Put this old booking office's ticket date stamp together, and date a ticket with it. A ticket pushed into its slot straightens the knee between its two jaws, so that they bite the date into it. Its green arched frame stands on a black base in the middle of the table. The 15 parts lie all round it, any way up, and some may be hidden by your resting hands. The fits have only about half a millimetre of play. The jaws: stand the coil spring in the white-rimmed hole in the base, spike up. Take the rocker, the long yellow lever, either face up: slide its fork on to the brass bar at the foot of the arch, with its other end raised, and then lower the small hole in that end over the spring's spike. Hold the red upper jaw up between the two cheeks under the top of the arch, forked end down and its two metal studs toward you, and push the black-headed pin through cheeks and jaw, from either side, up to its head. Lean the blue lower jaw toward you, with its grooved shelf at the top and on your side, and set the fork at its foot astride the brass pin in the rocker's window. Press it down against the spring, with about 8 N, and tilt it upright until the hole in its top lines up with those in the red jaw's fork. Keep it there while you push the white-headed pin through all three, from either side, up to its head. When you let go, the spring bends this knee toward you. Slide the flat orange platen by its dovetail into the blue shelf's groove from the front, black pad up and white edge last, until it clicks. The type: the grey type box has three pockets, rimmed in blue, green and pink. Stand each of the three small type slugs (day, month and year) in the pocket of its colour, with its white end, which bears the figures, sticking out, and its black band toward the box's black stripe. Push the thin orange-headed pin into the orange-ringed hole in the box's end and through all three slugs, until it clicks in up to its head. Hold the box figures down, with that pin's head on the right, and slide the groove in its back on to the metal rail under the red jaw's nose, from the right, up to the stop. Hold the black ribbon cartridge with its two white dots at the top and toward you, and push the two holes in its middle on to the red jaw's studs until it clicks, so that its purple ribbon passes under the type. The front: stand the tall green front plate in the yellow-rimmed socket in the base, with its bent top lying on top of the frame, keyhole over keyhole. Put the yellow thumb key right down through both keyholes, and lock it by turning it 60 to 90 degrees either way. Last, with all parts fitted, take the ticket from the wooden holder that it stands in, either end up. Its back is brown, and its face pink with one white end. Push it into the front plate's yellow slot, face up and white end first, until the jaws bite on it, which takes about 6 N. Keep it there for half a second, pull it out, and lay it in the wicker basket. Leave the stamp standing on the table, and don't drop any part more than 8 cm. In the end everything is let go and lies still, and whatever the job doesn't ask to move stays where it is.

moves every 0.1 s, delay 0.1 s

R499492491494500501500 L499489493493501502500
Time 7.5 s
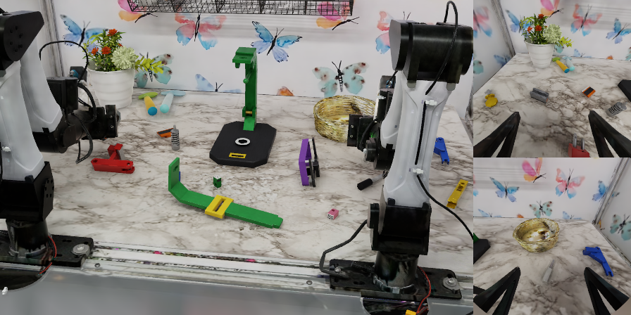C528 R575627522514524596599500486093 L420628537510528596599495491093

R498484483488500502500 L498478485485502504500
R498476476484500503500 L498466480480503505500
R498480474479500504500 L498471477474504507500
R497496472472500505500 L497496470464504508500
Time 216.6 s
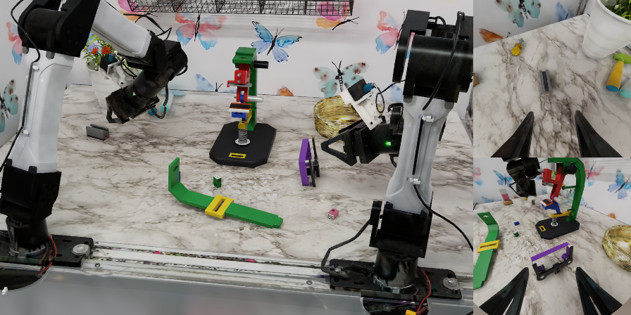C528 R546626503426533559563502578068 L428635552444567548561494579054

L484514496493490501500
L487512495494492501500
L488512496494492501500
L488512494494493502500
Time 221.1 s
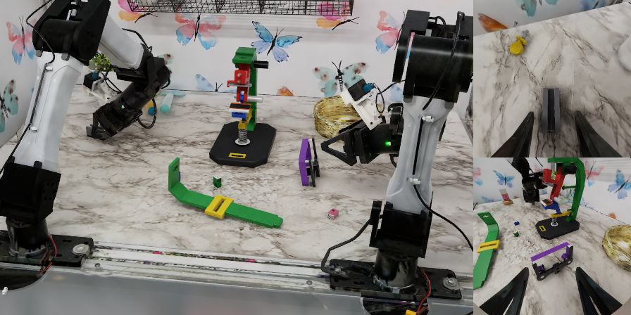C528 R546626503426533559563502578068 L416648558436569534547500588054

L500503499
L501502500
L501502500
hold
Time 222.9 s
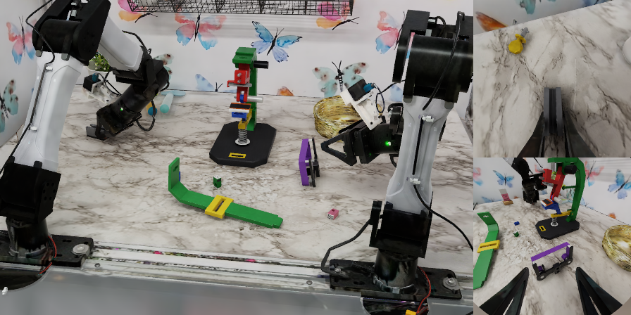C528 R546626503426533559563502578068 L416649558437570533548502588022

L501466502
L501468504504500500490
L501473505505500500490
L500479505504500500490
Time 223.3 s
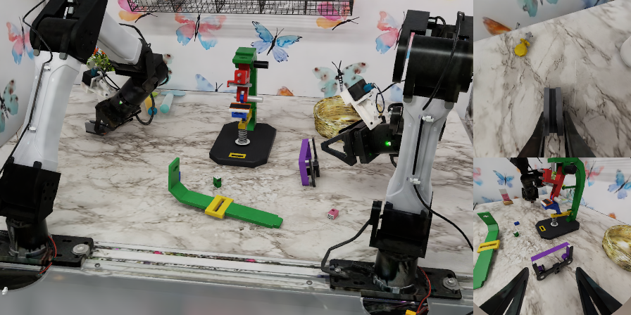C528 R546626503426533559563502578068 L416645557437571531548503588022

L501481505504500500490
L501481505504500500490
L501481506505500500490
L501482506505500500490
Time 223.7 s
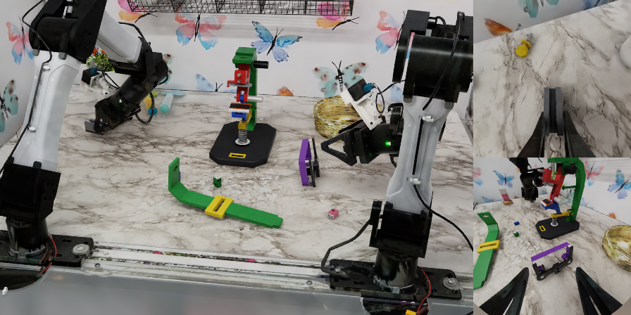C528 R546626503426533559563502578068 L416644557438571531548503588022

L500487505504500501490
L500493503
hold
hold
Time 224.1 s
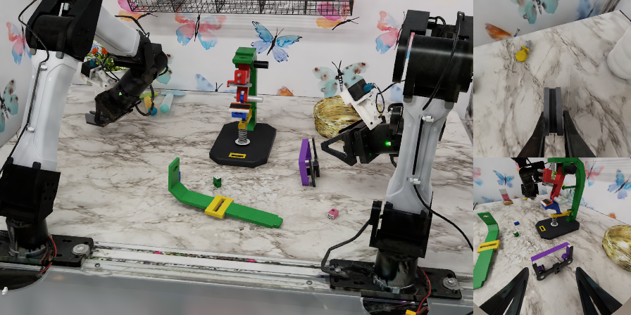C528 R546626503426533559563502578068 L416640558438571534548499588022

L498501500
L498501500
L499502500
L500503500
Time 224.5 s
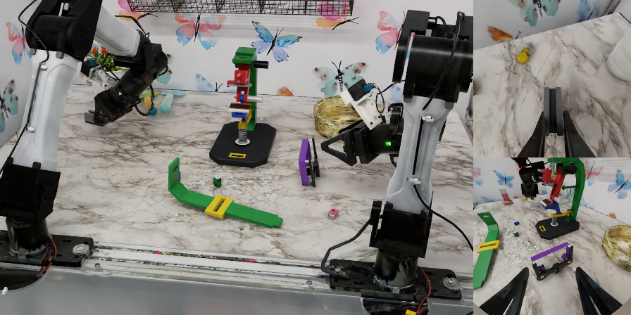C528 R546626503426533559563502578068 L416640558437570534548500588022

L500503500
L500503500
L500503500
L500503500
R498497500496500502500 L506500497502502496490
R495494499492499504500 L511497493504503493490
R490488499486500508500 L520490486508505486490
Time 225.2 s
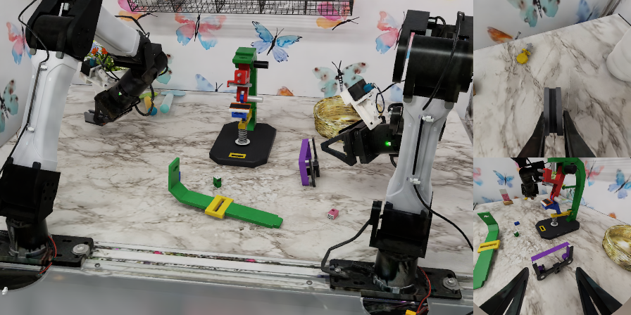C528 R546626503426533558563504578068 L416640558437570535548499588022

R488483500482501511500 L530481482512507480490
R483480499479502513500 L540476481515509476490
R481480498477502514500 L545476481517510474490
R485485498482502511500 L536486487512507479490
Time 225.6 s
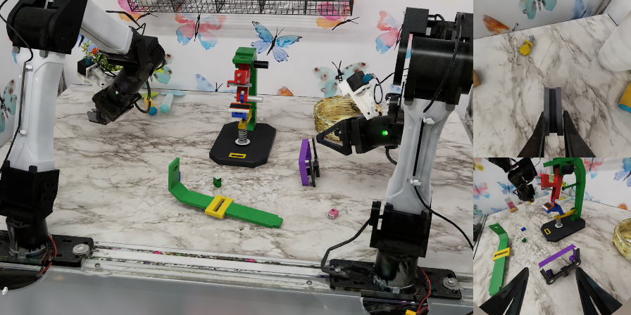C528 R543622503423535553562521576068 L421634551449573545552485584022

R485485499482502511494 L536490486511506480490
R484484499482503511494 L538490484511506479490
R485483501484502509500 L535491482509506481490
R484481502485502509500 L538485481510506480490
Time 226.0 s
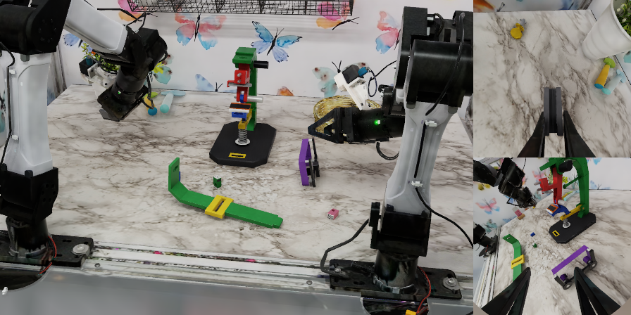C528 R538620502420535548559541569063 L430631545464575556554468578022

R483481503484503510500 L539483481512506479490
R483483502485502509500 L537488479510506480490
R482481503485503510492 L538487477510506479490
R481479504485503510492 L540485479510506479490
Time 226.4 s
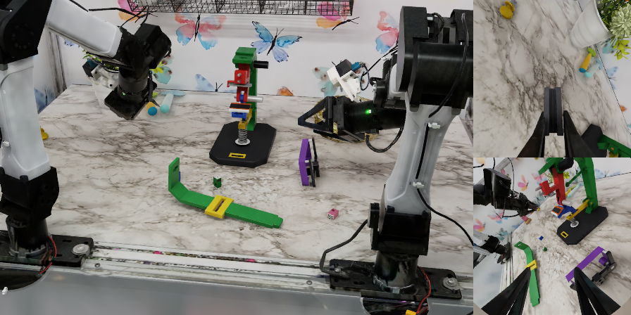C528 R533617502417535543555557561061 L439626538478573565553453571022

R482480504486503509500 L539487479510506480490
R481478506487503509500 L540486477510506479490
R481477508487503509500 L540485476510506478490
R481477508489503509500 L538485477509506479490
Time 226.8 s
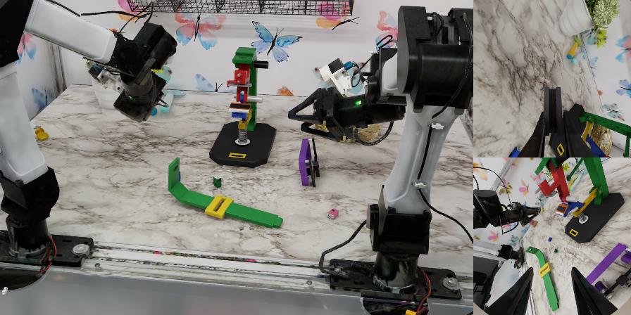C528 R527614501414534538550572548055 L449621531493568573549439562022

R481477509489503509493 L538483478510506479490
R480478509488503510493 L539483478510505479490
R481479509489503509500 L535485478510505480490
R480479510488503510500 L535483478511504479490
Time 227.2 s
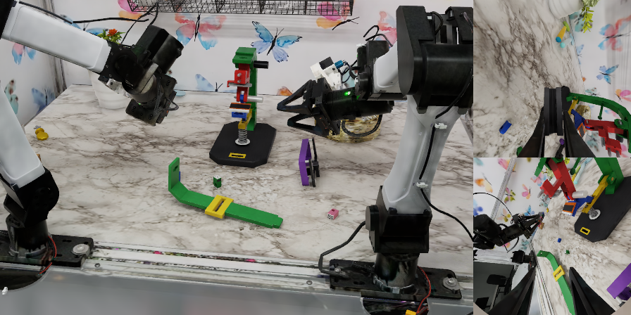C528 R520611502412532535544583535049 L460617523509561578543427553022

R480480511487503511500 L535481478512504478490
R482481511488503510500 L532481482511503480490
R481480511488503510500 L533479482511504479490
R479479511487503511500 L534478481512504477490
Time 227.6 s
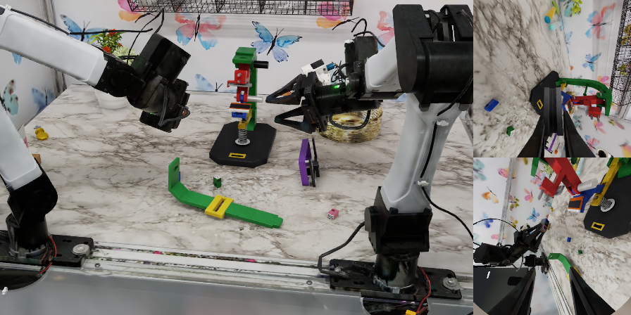C528 R515608502410529531536591520049 L470614515522551583534416543022

R481480510490503509500 L529480483510504479490
R481481511488503511500 L531479482511504477490
R480480512487504512500 L532476483512505476490
R484482511491503510500 L527481485510504479490
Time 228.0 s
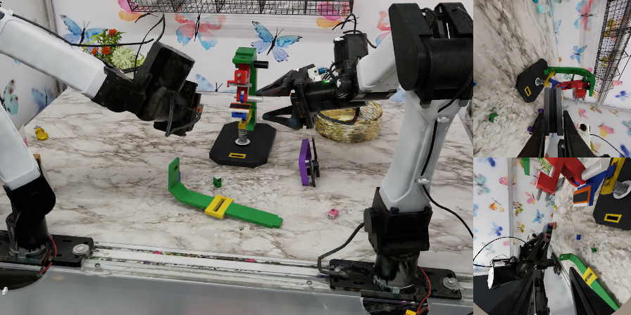C528 R509606503408525529527596504049 L479610509533539586523408532022

R486482510492503509500 L526482487510505479490
R489483509494503508500 L524482489510505480490
R490485508496502506500 L522484489509505482490
R490487508498502505500 L521484490509506482490
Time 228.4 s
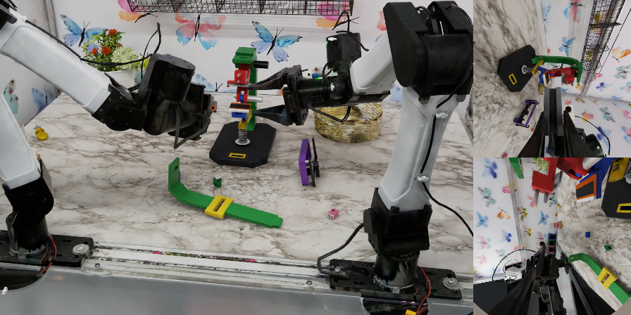C528 R506605504406521528520598491049 L486608505541525588510403523022

R491488507500501504500 L519482491509506482490
R491488507501501503500 L517484491508506484490
R493488507503501502500 L514485491507506486490
R495488507504501502500 L513485492507506487490
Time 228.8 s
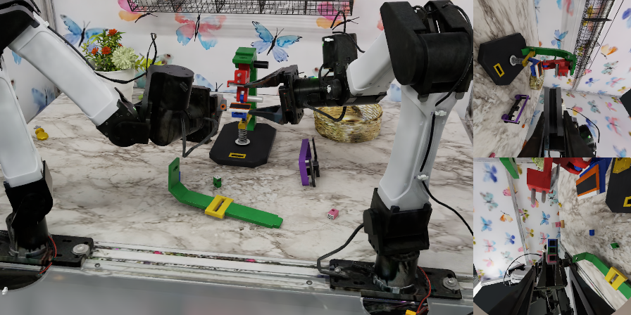C528 R504604505406520527516597485049 L491606504546514588499401516022

R496488507505501501500 L512487492507506488490
R496489507505501501500 L511490492506506489490
R496489506505501501500 L511489492505506490490
R496489506505501501500 L511488492504506491490
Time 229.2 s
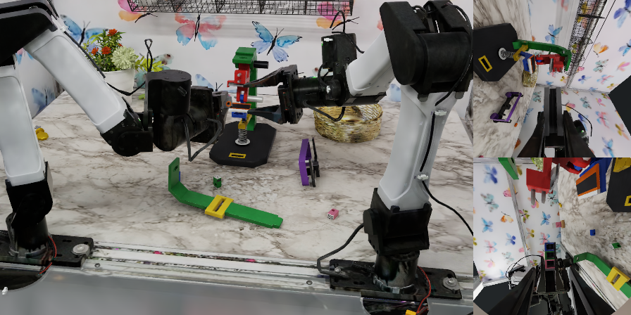C528 R503604505406520527516597484049 L493604503548506587492401511022

R497490505505500501500 L510490492503506493490
R498493504504500500500 L509492493503506495490
R499497502 L508493493502505496490
L507494493502505496490
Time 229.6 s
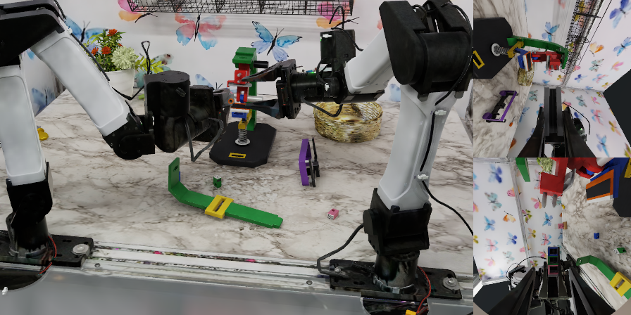C528 R503601506406518529515598488049 L494603503549502587488401509022

L507495493501505497490
L507495494501505497490
L506496495501505498490
L504498496501504498490
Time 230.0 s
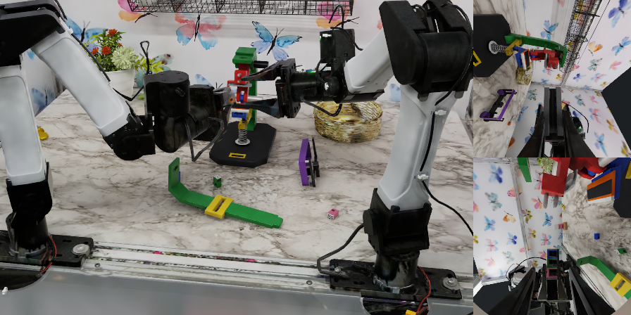C528 R502601507406518529515598489049 L495602502550501587487401509022

L503499497501503499490
L502501498
L500503499
L500503499
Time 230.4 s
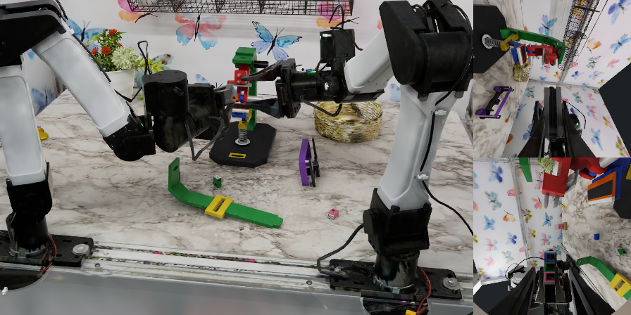C528 R502601507406518529515598489049 L496601501552499585485402508022

L499503500
hold
hold
hold
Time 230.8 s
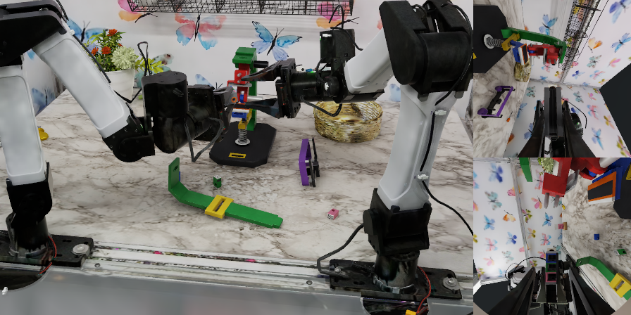C528 R502601506406518529515598490049 L496602501553499585485401508022

hold
R497501500
R493501501500501501500
R490501503
R490501505
R490501507
R491499507
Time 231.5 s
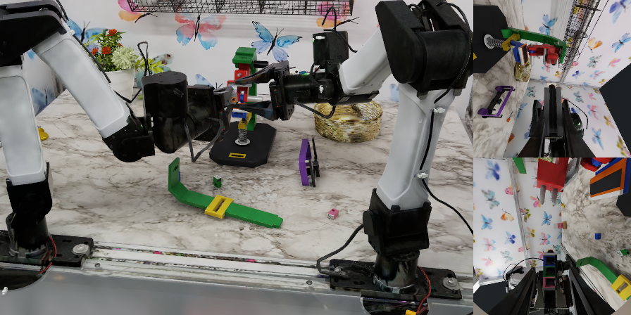C528 R499603506406519528516598489049 L496602501553499585485401508022

R493497507
R494494507502502502500
R494493508502502502500
R495494507
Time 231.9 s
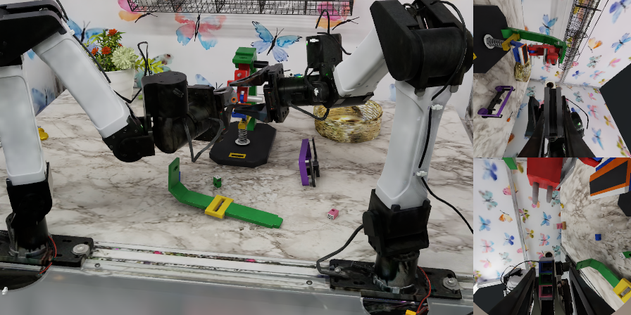C528 R497604507406519528516598488049 L496602501553499585485401508022

R495495507
R495495506
R496494505
R497494505
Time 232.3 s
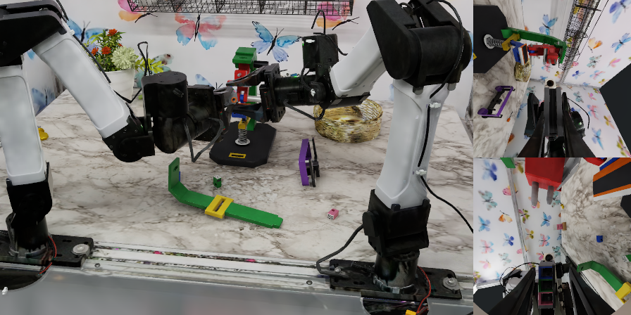C528 R495604508406519528516598488049 L496602501553499585485401508022

R499493505
R499494505
R500494504
R500495504
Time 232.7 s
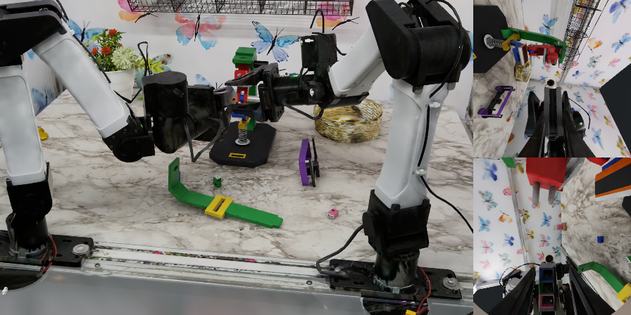C528 R495604508406519529516598488049 L496602501553499585485401508022

R500495503
R500496502
R500498501
hold
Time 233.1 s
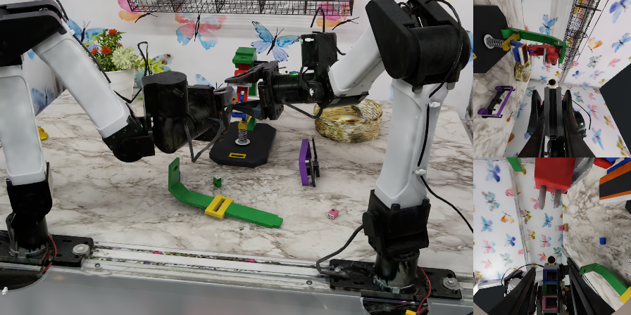C528 R494603509406517529515598489049 L496602501553499585485401508022

hold
hold
hold
R500501500500500500463
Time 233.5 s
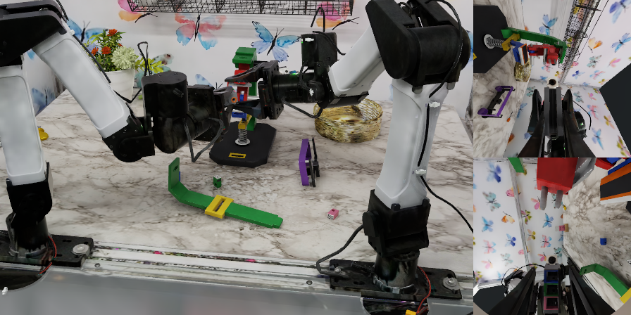C528 R494603509406517530514598489049 L496602501553499585485401508022

R500501500500500500463
R500501500500500500480
R500500500500500500491
R500500500500500500491
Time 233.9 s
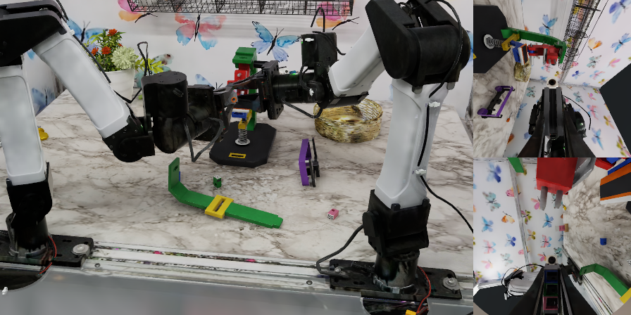C528 R494603509406517530514598489022 L496602501553499585485401508022

R500500500500500500491
L500500500500500500515
L500500500500500500515
L500500500500500500511
hold
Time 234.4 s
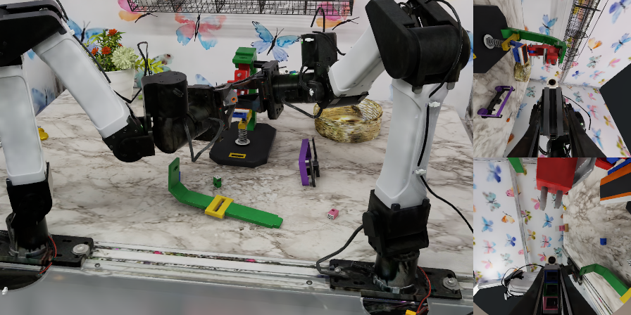C528 R494603509406517530515598489022 L496602501553499585485401508035

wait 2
L498500497
L496501494
L494501489
L493497486
L492494486
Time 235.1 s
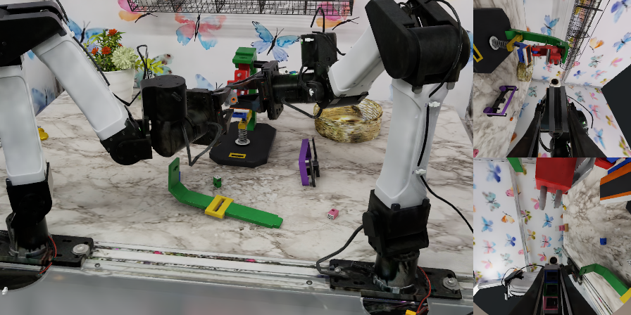C528 R494603509406517529515598489022 L495603500553500585487401509035

L493494491
L494494493
L494495493
L494494491
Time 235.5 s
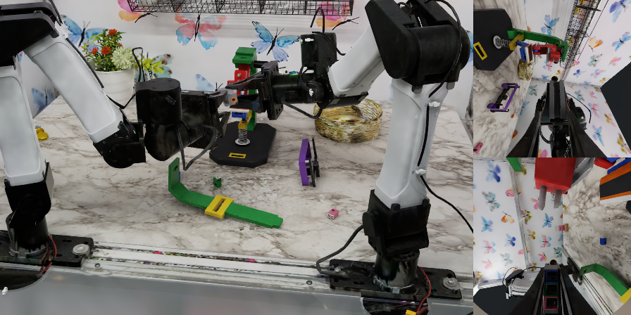C528 R494603509406517529515598489022 L493603497553500585487401509035

L493494491
L493494492
L495494494
L496494497
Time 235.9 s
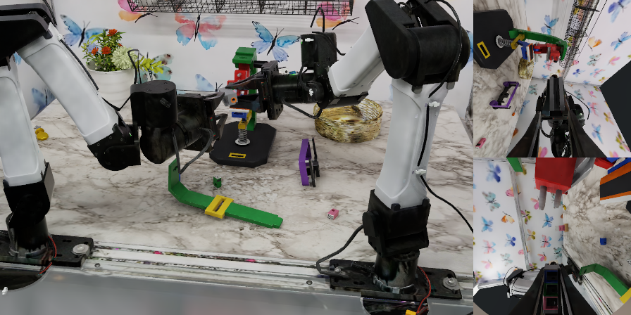C528 R494603509406517529515598489022 L492603494554500584487401508035

L497495498
L498495499
L498495498
L498495498
L499495498
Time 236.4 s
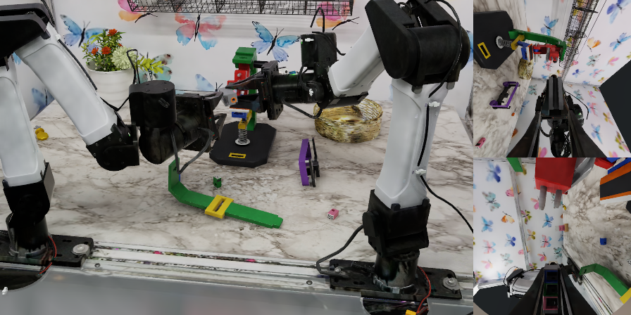C528 R494603509406517529515598489022 L492603494553500585486401508035

L499498499
hold
hold
hold
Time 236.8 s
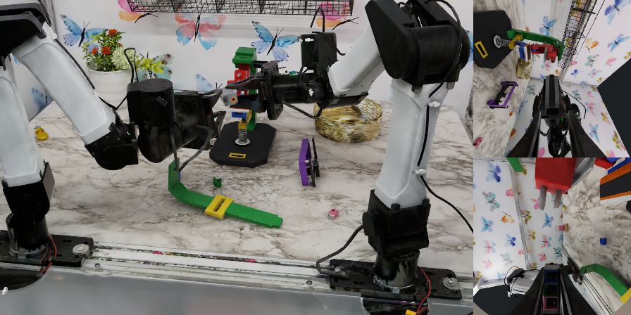C528 R494603509406517529515598489022 L491602494553499585485401508035

R501501499501500496490 L495499493499500501500
R501501499502500493490 L489497485
R502504497504500486490 L480497476
R502508495505500481490 L473499472
R502510493504499482490 L476503479499497501500
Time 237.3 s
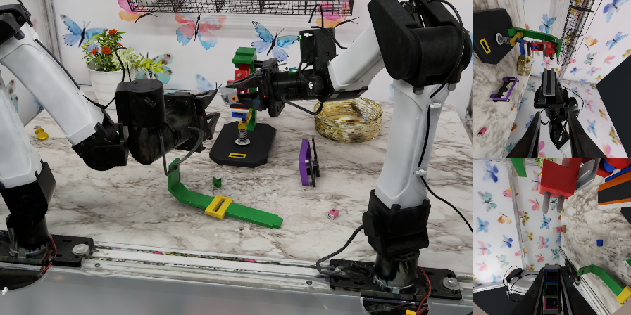C528 R495602510408522531521598492022 L488600487555499583485402508035

R503519490503499480490 L475504479499496502500
R504526489502499478490 L473506477499496502500
R504524489501499480490 L476507480499497502500
R505523489503499478490 L477507484499495502500
